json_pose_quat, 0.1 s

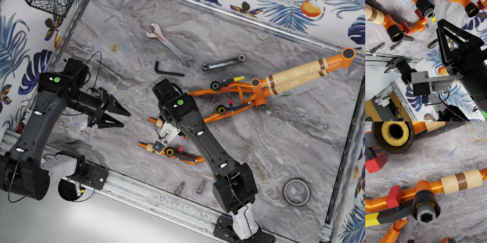R 257 32 117, 6 5 -100, 26 96 6, 29. L 191 181 221, 6 -86 -50, 78 -27 56, 39. Camera 15 -73 1181, 23 8 -97, 35 -94 0
{"right": {"position": [0.257, 0.032, 0.117], "rotation": [0.025, 0.132, 0.990, 0.029], "gripper": 0.029}, "left": {"position": [0.191, 0.181, 0.221], "rotation": [0.460, 0.773, 0.391, -0.194], "gripper": 0.039}}

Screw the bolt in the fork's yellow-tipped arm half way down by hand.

{"right": {"position": [0.257, 0.033, 0.123], "rotation": [0.025, 0.128, 0.991, 0.034], "gripper": 0.028}, "left": {"gripper": 0.040}}
